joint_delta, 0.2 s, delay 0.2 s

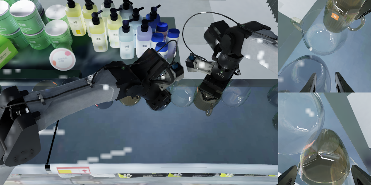R joints 20 117 97 -72 0 -35, 360 -265 90, -2 0 -100, 82 -57 -2, 92. L joints -54 136 118 -37 11 0, 325 -102 89, 17 -56 -81, -86 -49 16, 34. Camera -6 -1 709, 49 -2 -87, -1 -100 2

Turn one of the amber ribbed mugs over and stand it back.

R500503471535500500500 L510423481508517497500
